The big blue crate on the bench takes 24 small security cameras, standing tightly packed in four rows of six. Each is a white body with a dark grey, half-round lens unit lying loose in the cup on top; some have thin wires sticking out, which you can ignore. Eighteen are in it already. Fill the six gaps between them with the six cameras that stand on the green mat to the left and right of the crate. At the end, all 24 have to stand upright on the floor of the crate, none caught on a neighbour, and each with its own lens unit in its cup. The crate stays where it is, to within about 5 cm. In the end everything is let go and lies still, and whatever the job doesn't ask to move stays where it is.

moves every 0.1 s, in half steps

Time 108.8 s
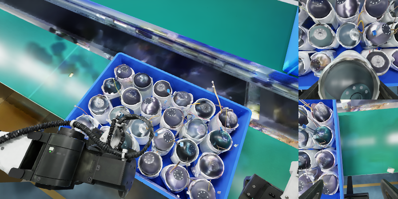C565 R572620243526589538583500444091 L479627273524590536586498449082

L500520496
L500518496
L500518496496500502490
L498516496
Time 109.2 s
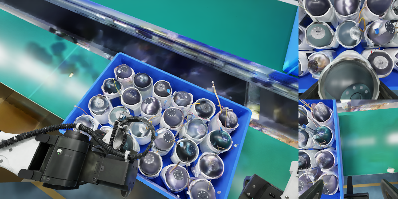C565 R572620243526589538583500444091 L479631273523590537586499449082

L498516496
L498518496
L498518496
L498518496
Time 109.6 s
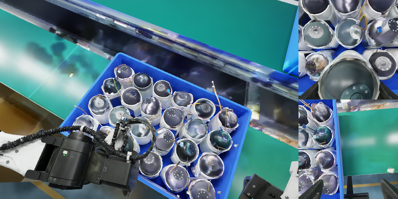C565 R572620243526589538583500444091 L479634272522590537586499449082

L499516498496500502490
L499516498
L499516498
L498516496
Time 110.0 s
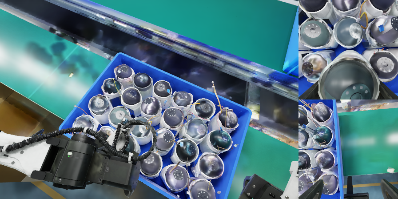C565 R572620243526589538583500444091 L480636272522590537586499449082

L496516497
L497516499
L497520499
L497518499
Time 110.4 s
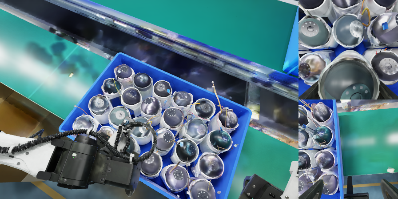C565 R572620243526589538583500444091 L479640272522590537586500449082

L497516499
L499516498496500502490
L497518499
L497518499
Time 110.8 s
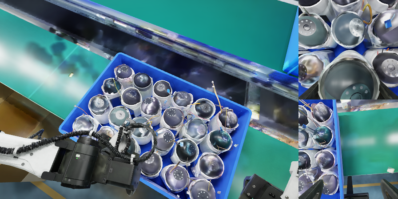C565 R572620243526589538583500444091 L480642272522590537586500449082

L496520500
L496520500
L497520499
L497520499
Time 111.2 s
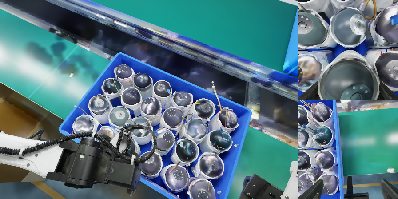C565 R572620243526589538583500444091 L479645272521590537586501449082

L498518501
L498514501
L498514501
L497516499
